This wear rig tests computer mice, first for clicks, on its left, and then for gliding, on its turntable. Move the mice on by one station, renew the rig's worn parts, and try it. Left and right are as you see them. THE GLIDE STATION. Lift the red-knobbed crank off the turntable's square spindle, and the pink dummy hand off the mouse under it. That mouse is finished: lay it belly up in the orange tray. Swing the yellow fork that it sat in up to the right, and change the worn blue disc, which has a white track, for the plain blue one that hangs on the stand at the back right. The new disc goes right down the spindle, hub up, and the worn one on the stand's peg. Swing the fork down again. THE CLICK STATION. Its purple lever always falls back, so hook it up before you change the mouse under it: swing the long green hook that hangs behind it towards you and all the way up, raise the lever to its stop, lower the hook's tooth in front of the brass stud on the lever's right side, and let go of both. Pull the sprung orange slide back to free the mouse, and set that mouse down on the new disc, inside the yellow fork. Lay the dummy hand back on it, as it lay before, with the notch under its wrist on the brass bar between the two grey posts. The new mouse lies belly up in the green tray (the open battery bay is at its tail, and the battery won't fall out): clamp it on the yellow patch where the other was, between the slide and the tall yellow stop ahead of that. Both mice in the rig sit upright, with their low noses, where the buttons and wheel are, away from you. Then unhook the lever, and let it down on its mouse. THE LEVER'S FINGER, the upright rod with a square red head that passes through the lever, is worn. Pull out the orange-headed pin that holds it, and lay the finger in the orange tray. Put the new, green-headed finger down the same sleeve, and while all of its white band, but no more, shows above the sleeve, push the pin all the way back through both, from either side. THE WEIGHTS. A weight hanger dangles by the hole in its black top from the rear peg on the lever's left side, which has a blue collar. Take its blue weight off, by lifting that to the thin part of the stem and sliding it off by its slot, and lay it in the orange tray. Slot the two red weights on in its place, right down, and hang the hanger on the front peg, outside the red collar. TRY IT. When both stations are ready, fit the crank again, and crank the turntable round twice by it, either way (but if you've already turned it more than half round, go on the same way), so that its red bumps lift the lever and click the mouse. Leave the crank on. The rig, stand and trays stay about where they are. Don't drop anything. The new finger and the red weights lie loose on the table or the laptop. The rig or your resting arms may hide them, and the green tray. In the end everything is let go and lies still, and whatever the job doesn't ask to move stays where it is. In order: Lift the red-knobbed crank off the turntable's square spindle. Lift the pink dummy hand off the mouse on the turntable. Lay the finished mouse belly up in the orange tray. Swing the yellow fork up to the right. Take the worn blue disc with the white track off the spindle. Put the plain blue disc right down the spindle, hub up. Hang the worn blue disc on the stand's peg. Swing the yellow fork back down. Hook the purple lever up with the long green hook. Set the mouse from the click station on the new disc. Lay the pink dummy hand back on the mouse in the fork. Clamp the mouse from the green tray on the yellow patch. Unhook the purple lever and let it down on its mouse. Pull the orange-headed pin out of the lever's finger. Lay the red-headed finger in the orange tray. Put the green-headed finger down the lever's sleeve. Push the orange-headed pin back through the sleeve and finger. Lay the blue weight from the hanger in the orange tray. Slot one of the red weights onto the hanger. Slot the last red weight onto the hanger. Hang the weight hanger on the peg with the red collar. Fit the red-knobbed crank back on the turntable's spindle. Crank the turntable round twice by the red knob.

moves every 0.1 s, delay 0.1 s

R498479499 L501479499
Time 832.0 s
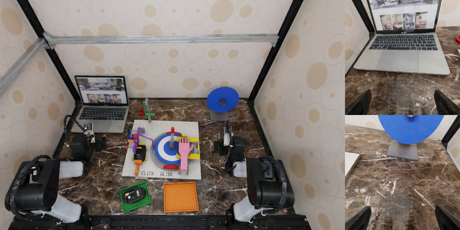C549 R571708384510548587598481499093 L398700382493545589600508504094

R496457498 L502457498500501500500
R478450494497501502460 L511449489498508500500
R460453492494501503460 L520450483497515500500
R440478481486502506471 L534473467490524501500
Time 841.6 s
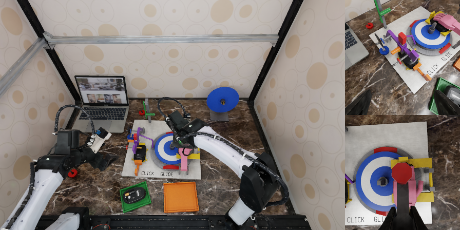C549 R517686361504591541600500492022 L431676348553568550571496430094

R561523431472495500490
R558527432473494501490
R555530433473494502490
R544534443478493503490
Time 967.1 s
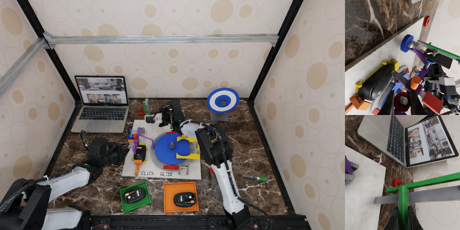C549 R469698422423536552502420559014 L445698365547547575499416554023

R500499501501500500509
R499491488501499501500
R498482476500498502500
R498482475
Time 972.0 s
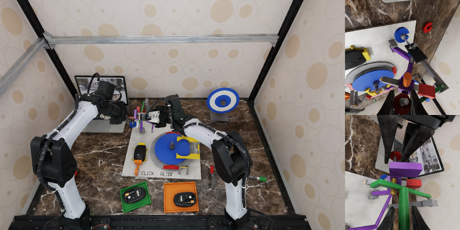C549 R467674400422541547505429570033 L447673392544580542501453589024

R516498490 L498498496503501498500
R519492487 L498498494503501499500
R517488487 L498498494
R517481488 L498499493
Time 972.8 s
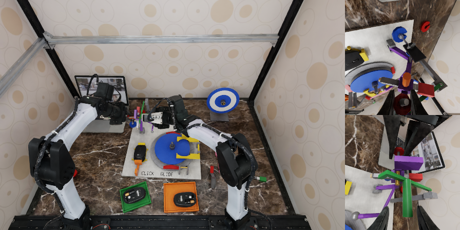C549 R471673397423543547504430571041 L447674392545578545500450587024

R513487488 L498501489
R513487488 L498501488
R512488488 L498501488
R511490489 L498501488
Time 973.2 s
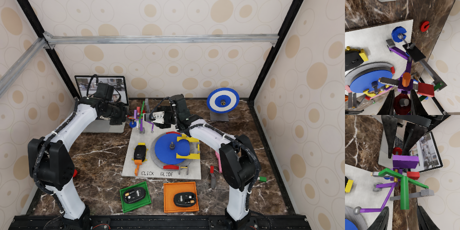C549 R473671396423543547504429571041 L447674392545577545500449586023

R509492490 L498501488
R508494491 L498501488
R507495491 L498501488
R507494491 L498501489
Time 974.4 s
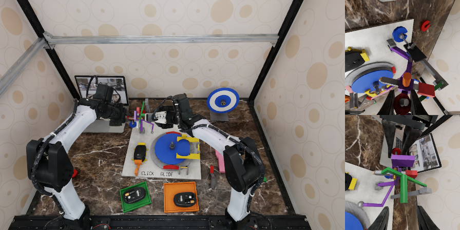C549 R475668394423543546503429571041 L447674391545577546501448586024

R500503498 L498500493
R500503499 L499500493
R500503499 L498500493
R500502499 L499500493
L499500493
R500502499 L499500493
L499500493
L499500493
L499500494
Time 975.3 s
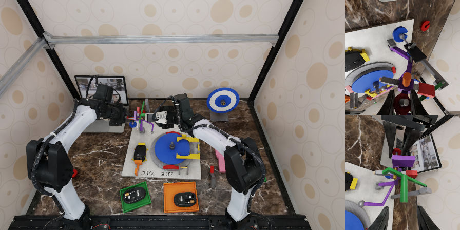C549 R476669394422543546502430571041 L447674391545577545501449586024

L499499495
L499499497
L499499499
L499498500
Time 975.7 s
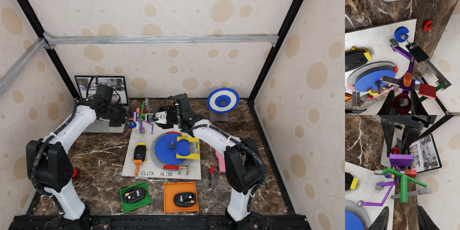C549 R476669394422543546502430571041 L447674390545578544502450587024

L499498500
R514505495495508502518 L499499496502499499500
R528510490490516503518 L498500492504499499500
R542513487485525504510 L498500493503499499500
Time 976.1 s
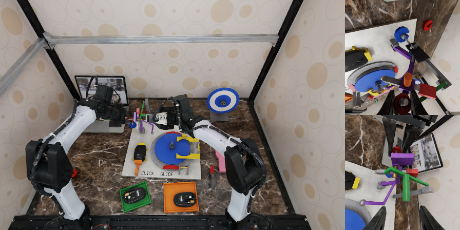C549 R477671391423545546503432573054 L447675389545578544502450586024

R550509491483532505500 L499498500503499499500
R556510493482537506500 L499497501501499500522
R560516491479540505500 L499498501501499500522
R563522489477541505500 L493488496501499500514
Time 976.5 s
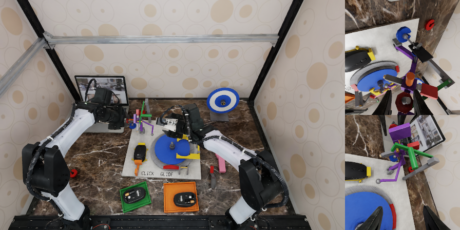C549 R492675385435551556525445579059 L447675387546577544502449586039

R563525488475542505500 L488479494
R565526487475542505500 L485471490502500501537
R566527485475543504500 L486463490504502502536
R566529482475542504500 L496460489507509507519
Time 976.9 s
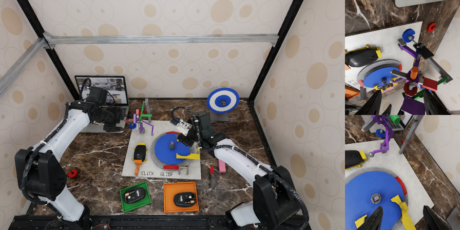C549 R511681379455562564556464575059 L443670382544579543501451587072

R566530480474542503500 L503461488510515513500
R567530478474542503500 L508473486511519519500
R567530477474542503500 L510485484513522523500
R566530474474541503500 L509501484513523525500
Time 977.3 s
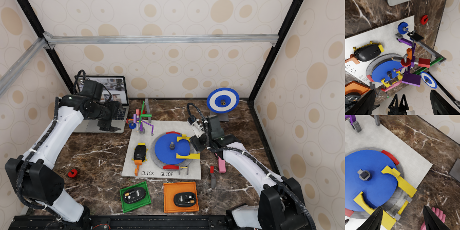C549 R531688372476576561583483554059 L444659376543579543518446582082

R565529472474540503500 L506511488514522526500
R561528472475538502500 L505522491515521526500
R557525472477536502500 L505527494515521526500
R547526477480530501500 L506527499517520524500
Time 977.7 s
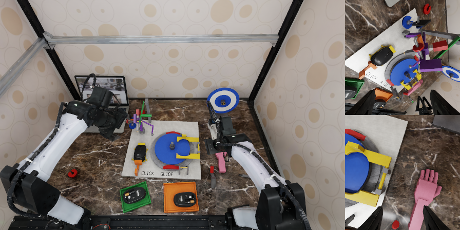C549 R550695364493588547598496521059 L447663366535585539550448569082

R538529481482525500500 L507524503519520523500
R524540488487517499500 L508524505520520522500
R514549493492510498500 L510523505521520522500
R508539496495506498500 L511525505521521522500
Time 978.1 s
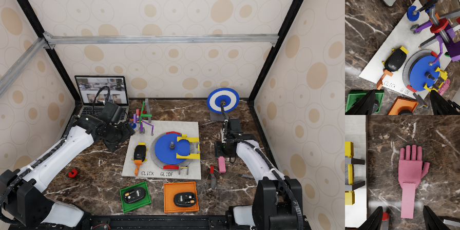C549 R560704357500594533600500499059 L449675358525588540575456550082

R507521503499504498500 L513526504522521523500
R507504510503504497500 L513527504522522523500
R506501509502503497500 L514526504523522523500
R506502505500503497500 L514525505523522522500
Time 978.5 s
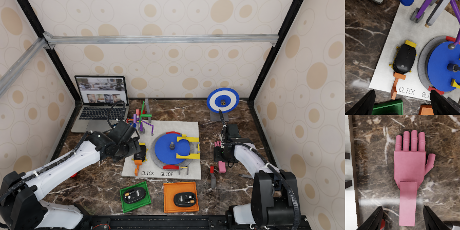C549 R561711356500595530600501497059 L451687351516588544593472523082

R506503503499503497500 L515523505523521521500
R506503503499503497500 L514521514521516516500
R506503503499503497500 L513519523519512511500
R506503503499503497500 L511521535515506506500
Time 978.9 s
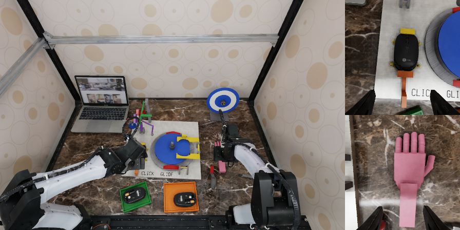C549 R561711356500595531600501497059 L454699347510586551599490496082

R506503502499503497500 L510525541512502503500
R505502502499502498500 L509517535510500501500
R503500503 L508506527509499499500
R503500503 L508497519509499498500
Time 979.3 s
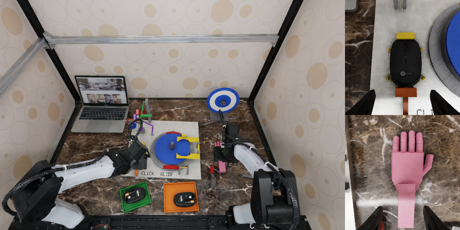C549 R561712356502595530600499496059 L454707353509584554600495491082

R503500503 L506497516508499499500
R503499503 L504498514506498500500
R502499503 L502499513506498500500
R502499503 L502500512505498500500
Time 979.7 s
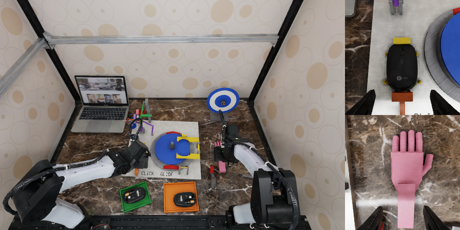C549 R562712356502595530600499495059 L456706354511582556599494490082

R502499503 L502500512505498500500
R502499503 L502500512505498500500
R502499503 L502500512505498500500
R502499503 L502500512505498500500
R502498503 L502500512505498500500
R501498503 L502500512505498500500
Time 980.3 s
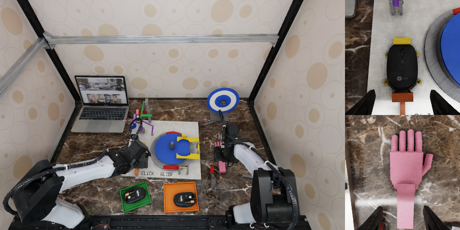C549 R562712356502596529600499495059 L456706355511582556599494490082

R501498502 L502500510505498500500
R501498502 L502500507504498500500
R501498502 L501499505
R501498502 L501500503
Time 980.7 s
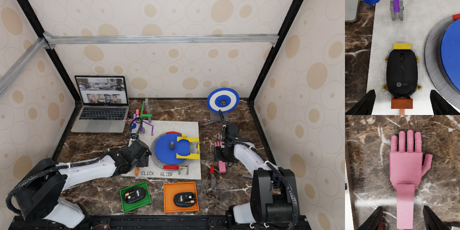C549 R562712356503596529600499495059 L456706357510580559599495491082

R501498502
R500498502
hold
hold
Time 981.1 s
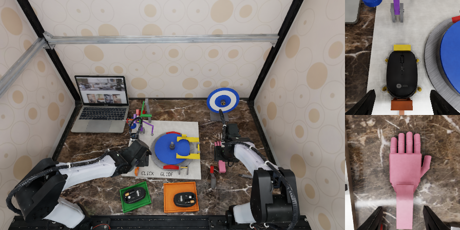C549 R562712357503595530600499495059 L456706357510579560599495491082

hold
hold
hold
hold
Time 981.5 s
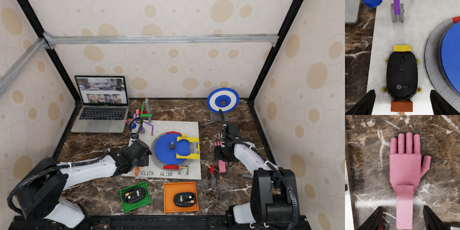C549 R562712357503595530600499495059 L456706358509579560600495492082

hold
L500504503
L500508506
L500512509
L499512511
L500510512
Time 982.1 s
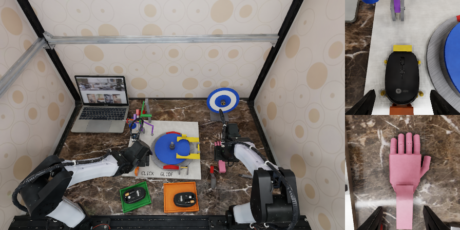C549 R562711357503595530600499495059 L456709359508580560600495493082

L502507511500502498500
L504506510500503498500
L504504506499503498500
L505504505499503498500
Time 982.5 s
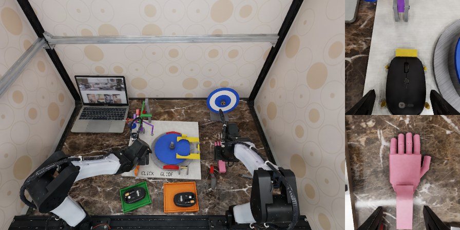C549 R562711357503595530600499495059 L455712362507579561600496494082

L505504505499503498500
L505506507499503498500
L505505506499503498500
L505502505499503497500
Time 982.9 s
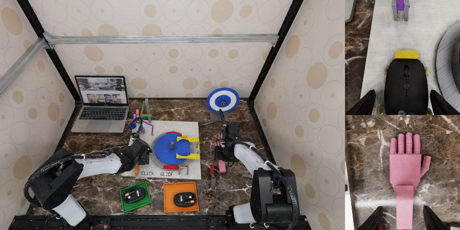C549 R562711357503595530600499495059 L455714363507579560600496494082

L506499503499503497500
L505498502500502497500
L505499502499502498500
L505499501499502498500
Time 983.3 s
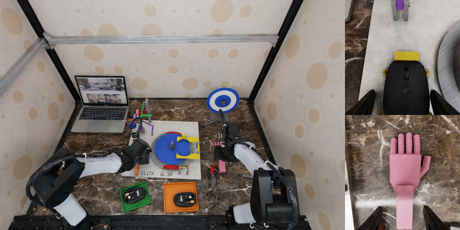C549 R562711357503595530600499495059 L455715364508579560600495493082

L504499501
L504499501499502498500
L504499501499502498500
L504499501
L504499501
L504499501499502498500
L504499501
L503498501
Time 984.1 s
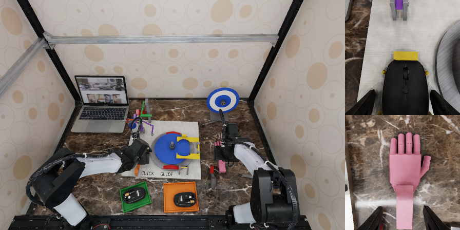C549 R562711357503595530600499495059 L455715364509580560600495493082

L503498501
L503498502
L502498502
L502498502
L502498502
L502498502
L502498502
L502498502
L502498502
L501498502
L501498502
L501498501
L501498501
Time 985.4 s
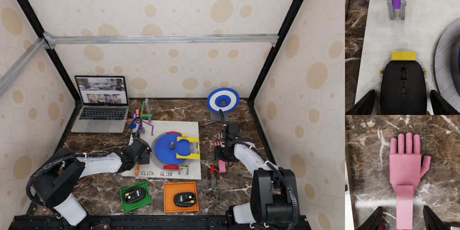C549 R562711357503595530600499495059 L456715364510580559599494492082

L501498501
L501498501500500500460
L501498501500500500460
L501499501500500500460
L500499500500500500460
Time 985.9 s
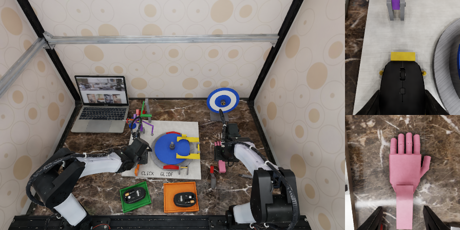C549 R562711357503595530600499495059 L456715364510580559599494492061

L500499500500500500460
L500499501500500500460
L500499496
L500499491
L500500486501500501490
L499500483
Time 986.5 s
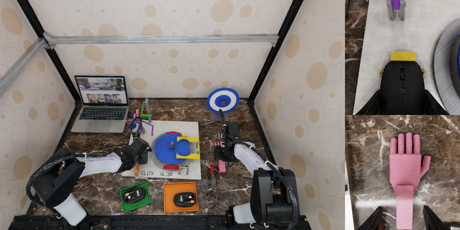C549 R562711357503595530600499495059 L456715364510580559599494492061

L498498483506499501490
L498496482511499500490
L498494483515499500490
L498492486518499499490
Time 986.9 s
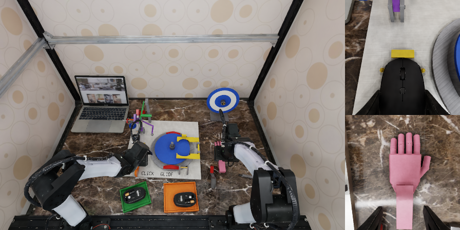C549 R562711357503595530600499495059 L456714362510575566599495491061

L498490493515499499490
L498487497512499499490
L498484503508500500490
L499480507507500500490
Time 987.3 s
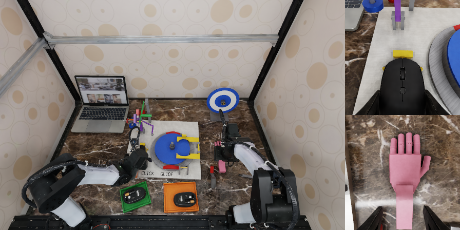C549 R562711357503595530600499495059 L456713362510565575599495491061

L499475508505499500490
L499470508502499500490
L500462502496499501490
L501460494489500501490
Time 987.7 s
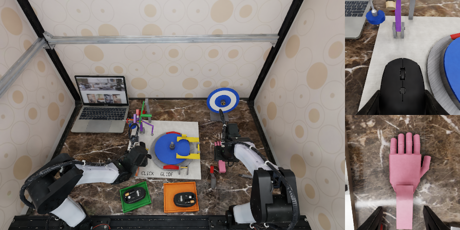C549 R562711357503595530600499495059 L457706366510563577600494492061

L509455485486501502490
L515452480486501502490
L524458480488500502490
L530464480489500501490
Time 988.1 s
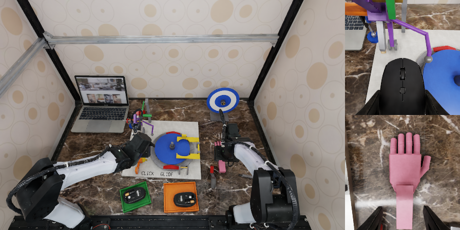C549 R562711357503595530600499495059 L463691366512568572599493490061

L531481486490498502490
L532499491491497503490
L525509493492496504490
L526510495494496503490
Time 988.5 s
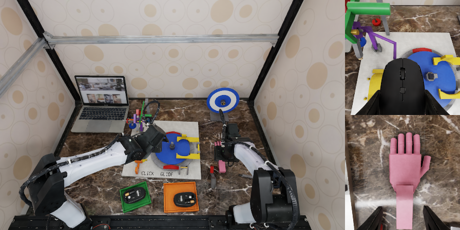C549 R562711357503595530600499495059 L477683364514573567599492488061

L529505499496496501490
L536503503498496500490
L527503502499496500490
L526505502499496501490
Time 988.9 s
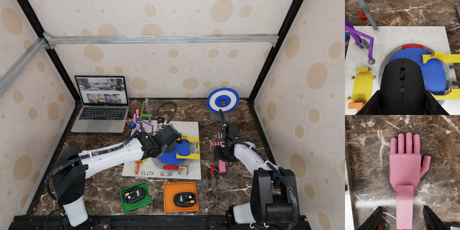C549 R562711357503595530600499495059 L489686365513577563599492489061

L527506502499496501490
L535505505500496501490
L525504502501497501490
L523506501500497502490
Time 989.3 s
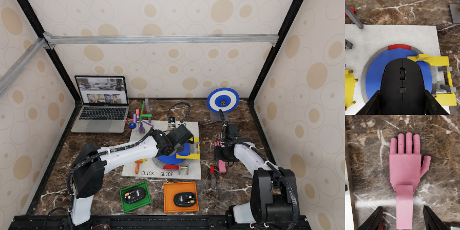C549 R562711357503595530600499495059 L501689367514578561599491489061

L522507502500496502490
L527506505501496501490
L519514502500496502490
L509518498500497503490
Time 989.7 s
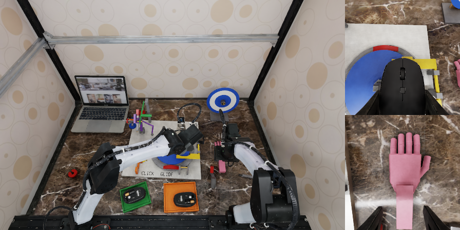C549 R562711357503595530600499495059 L511692369515578560599490489061

L502518498501497503490
L499515499502497502490
L499512500502497501490
L498513499502497501490
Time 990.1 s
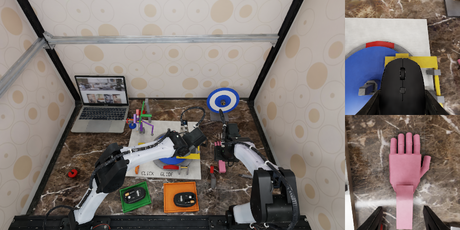C549 R562711357503595530600499495059 L513697369514579559599491490061

L497514498502497502490
L496516498502497502490
L496516498502497502490
L497515498502497502490
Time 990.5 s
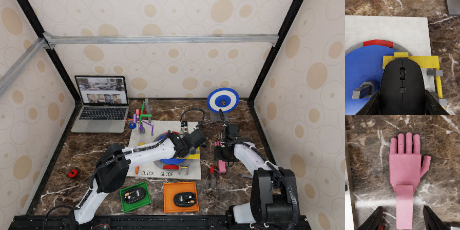C549 R562711357503595530600499495059 L513700369514579559599490490061

L497511498502497502490
L497508498502497502490
L496506498502497502490
L495505498502497502490
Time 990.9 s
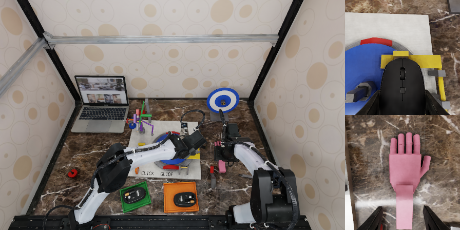C549 R562711357503595530600499495059 L513702369514579560599490490061

L495505498502497503490
L495506497502497503490
L495505497502497503490
L495505497502497503490
L494505498502497503490
L494505498502497503490
L494505498502497503490
L494505498502497503490
L494505498502497503490
L495505498501498502490
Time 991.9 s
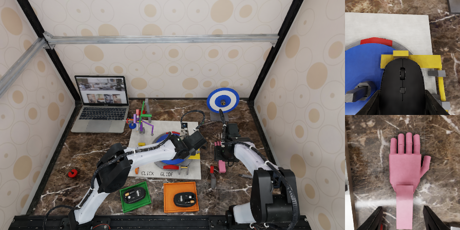C549 R562711357503595530600499495059 L513702369513579560599490491061

L496503499
L498502500
hold
hold
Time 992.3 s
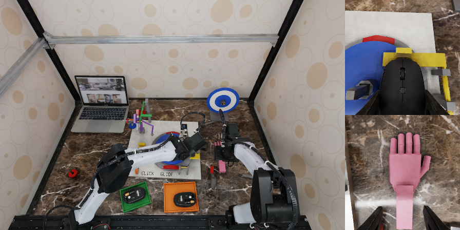C549 R562711357503595530600499495059 L513703368512579561599492492061

L499502501501499501490
L500505500
L500507500502500501490
L501508500
L501508500503501501490
L502506501503501501490
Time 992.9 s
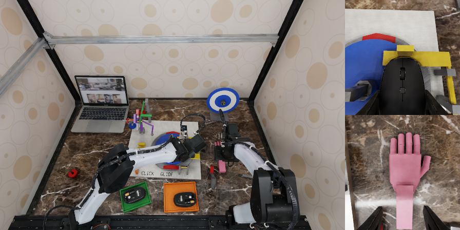C549 R562711357503595530600499495059 L512706368510578562599493492061

L502508501503501501490
L502508500503501502490
L501505500
L501503500
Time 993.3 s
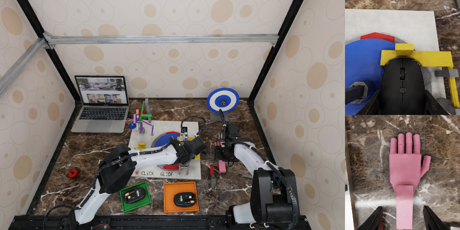C549 R562711357503595530600499495059 L513707369510576564599493492061

L500504500
L500504500
L500504500
L499504499
